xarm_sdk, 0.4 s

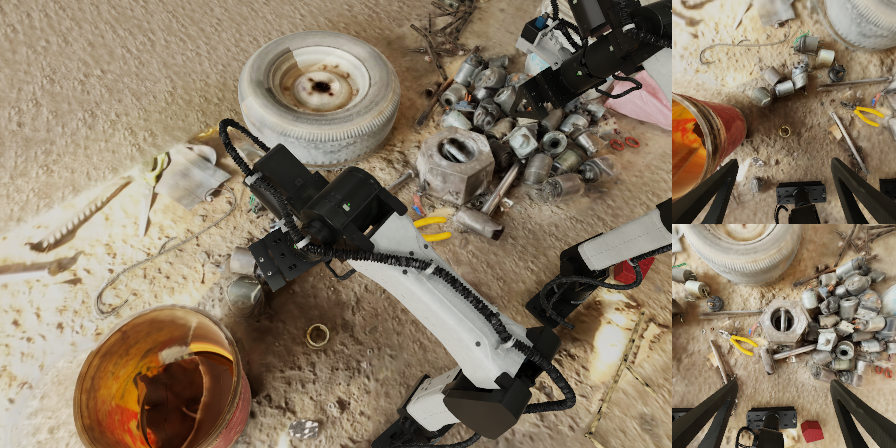R 271 -260 331, 47 -3 -88, -3 -100 2, 94. L 289 254 316, 42 -2 -91, -6 -100 -1, 94. Camera 5 407 895, 42 -33 -85, -62 -79 0
right.set_servo_cartesian([270.6, -259.6, 330.8, 178.9, -27.9, -0.9])
right.set_gripper_position(850)
left.set_servo_cartesian([289.2, 254.2, 315.9, -179.6, -24.8, -3.7])
left.set_gripper_position(850)

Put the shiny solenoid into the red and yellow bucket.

left.set_servo_cartesian([371.0, 226.3, 293.2, -169.6, -19.8, -34.6])
